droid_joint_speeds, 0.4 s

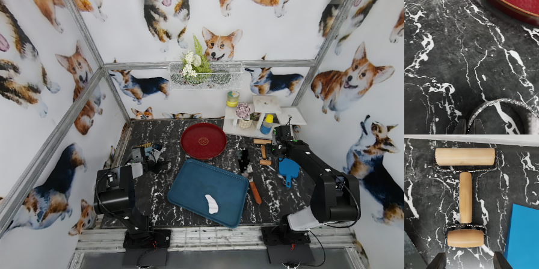R joints -1 86 61 -34 5 8, 369 -317 122, 49 -8 -87, -15 -99 1, 45. L joints 11 94 42 0 26 29, 370 292 39, 58 -34 -74, -47 -88 3, 9. Camera -129 52 875, 64 0 -77, -2 -100 -2

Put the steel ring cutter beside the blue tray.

[0.00, 0.00, 0.00, 0.00, 0.00, 0.00, 0.50, 0.00, 0.03, -0.01, 0.05, 0.00, -0.01, 0.74]
